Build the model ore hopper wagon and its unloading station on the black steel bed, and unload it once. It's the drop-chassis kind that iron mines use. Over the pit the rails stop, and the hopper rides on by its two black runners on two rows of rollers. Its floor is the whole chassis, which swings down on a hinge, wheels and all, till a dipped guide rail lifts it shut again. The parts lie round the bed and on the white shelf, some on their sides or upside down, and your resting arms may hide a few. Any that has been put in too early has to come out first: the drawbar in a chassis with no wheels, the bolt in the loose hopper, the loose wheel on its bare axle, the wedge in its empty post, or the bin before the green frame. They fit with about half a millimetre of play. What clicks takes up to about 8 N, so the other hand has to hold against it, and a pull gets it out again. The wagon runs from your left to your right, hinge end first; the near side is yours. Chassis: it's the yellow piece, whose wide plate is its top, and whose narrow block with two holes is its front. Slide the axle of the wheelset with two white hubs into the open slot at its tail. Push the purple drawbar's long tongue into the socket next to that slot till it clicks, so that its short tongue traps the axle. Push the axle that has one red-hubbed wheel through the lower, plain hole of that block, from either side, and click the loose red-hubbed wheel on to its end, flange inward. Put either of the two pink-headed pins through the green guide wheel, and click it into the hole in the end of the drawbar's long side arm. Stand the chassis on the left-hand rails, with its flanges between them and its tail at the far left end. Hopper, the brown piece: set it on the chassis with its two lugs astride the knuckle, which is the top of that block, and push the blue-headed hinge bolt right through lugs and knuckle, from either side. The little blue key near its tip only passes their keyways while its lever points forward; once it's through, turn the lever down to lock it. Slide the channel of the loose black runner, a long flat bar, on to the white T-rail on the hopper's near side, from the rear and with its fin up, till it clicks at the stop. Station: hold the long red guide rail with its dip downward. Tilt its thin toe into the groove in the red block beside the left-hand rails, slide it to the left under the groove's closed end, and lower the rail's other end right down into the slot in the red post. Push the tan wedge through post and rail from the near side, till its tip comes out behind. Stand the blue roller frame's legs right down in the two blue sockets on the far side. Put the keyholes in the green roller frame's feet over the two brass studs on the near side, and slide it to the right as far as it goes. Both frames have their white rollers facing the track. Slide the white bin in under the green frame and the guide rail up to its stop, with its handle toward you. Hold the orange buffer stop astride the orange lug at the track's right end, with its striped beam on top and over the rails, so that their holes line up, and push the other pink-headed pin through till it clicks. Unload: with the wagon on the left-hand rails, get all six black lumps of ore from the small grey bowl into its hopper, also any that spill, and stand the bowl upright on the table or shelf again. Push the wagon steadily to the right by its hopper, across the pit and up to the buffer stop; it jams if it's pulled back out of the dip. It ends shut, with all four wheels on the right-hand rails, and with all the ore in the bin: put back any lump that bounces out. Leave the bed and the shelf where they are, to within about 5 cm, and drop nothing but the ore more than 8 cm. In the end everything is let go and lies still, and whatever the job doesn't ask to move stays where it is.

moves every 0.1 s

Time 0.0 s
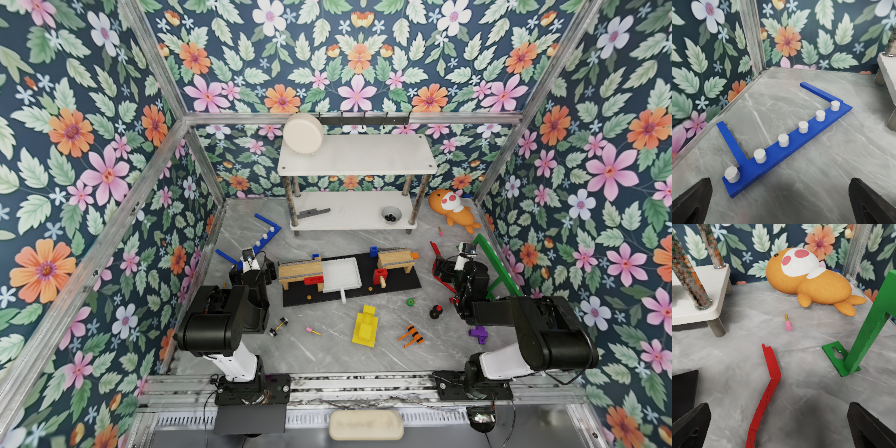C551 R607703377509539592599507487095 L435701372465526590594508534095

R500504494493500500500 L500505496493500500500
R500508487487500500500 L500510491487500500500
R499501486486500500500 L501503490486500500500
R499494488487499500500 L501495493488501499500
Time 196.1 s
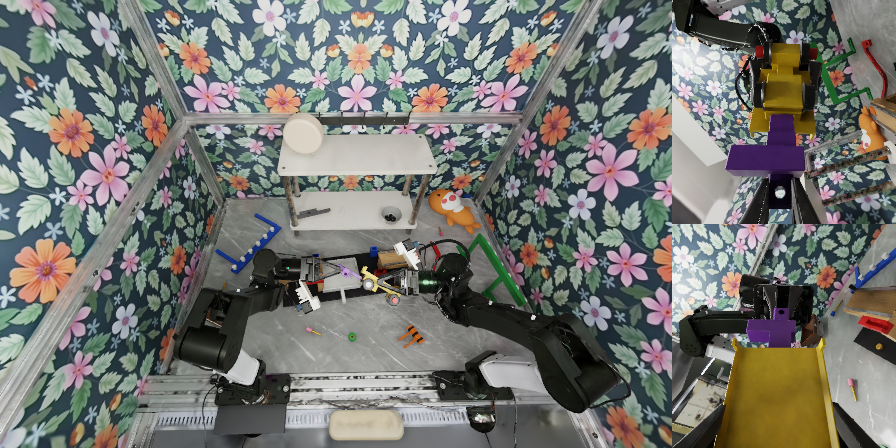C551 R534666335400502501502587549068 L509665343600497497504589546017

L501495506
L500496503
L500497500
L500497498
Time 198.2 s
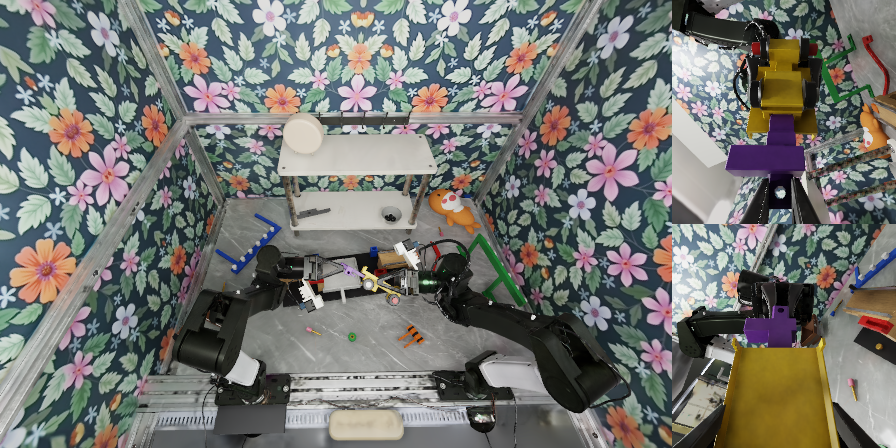C551 R534666335400502501502587549068 L511665344600497497504588548017

L502501500
L502501499
L503501498
L503501497
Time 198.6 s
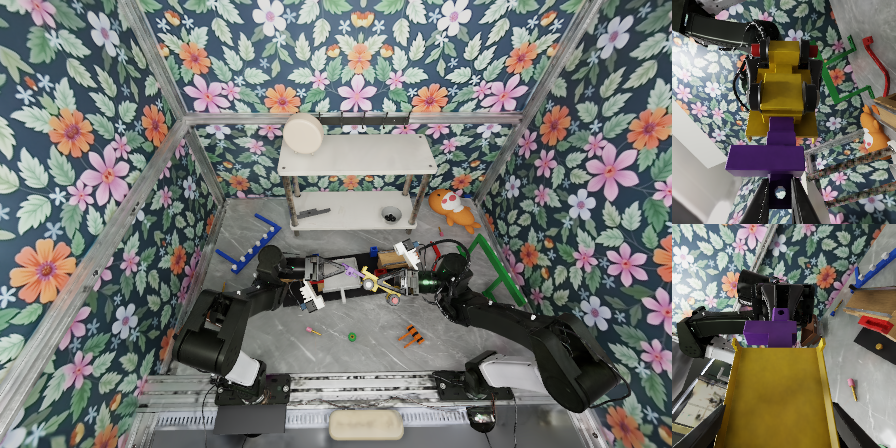C551 R534666335400502501502587549068 L512665344600497497504588548017

L502501497
L501501498
hold
hold
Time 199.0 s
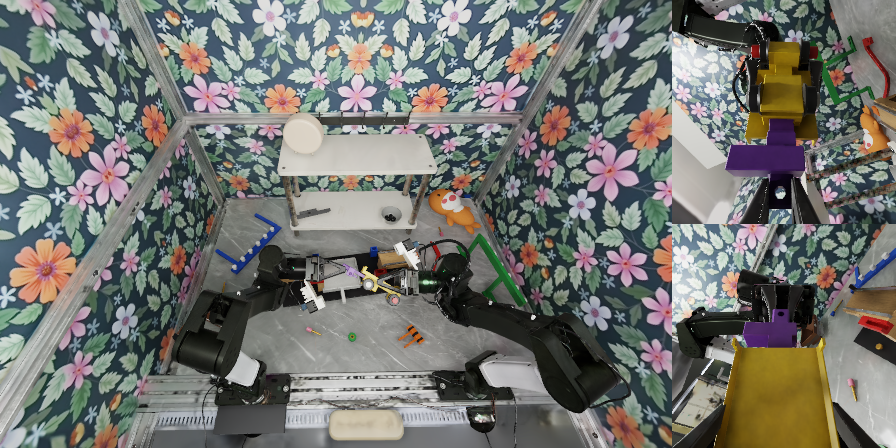C551 R534666335400502501502587549068 L512665343600498497504588548017

hold
hold
hold
hold
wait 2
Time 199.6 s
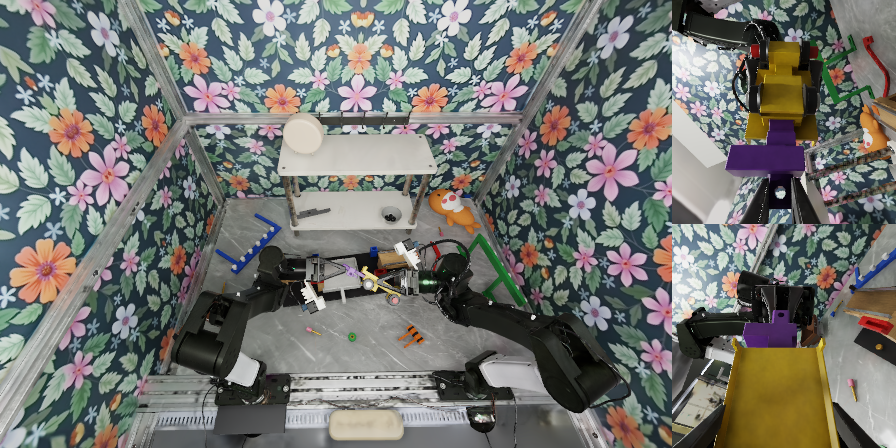C551 R534666335400502501502587549068 L513665343600497498503588548017

hold
hold
hold
L501502496500502500490
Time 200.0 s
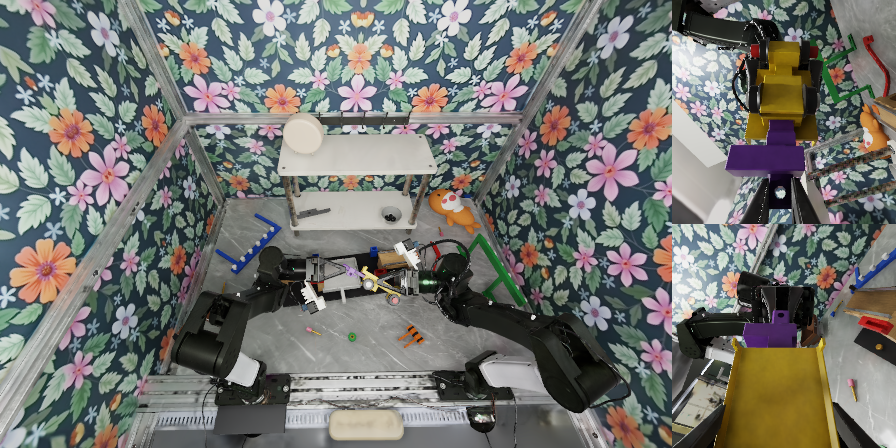C551 R534666335400502501502587549068 L513665343600497498503588548017

L502504493499503501490
L503505491499503501490
L503507488498503501490
L502508487497503501490
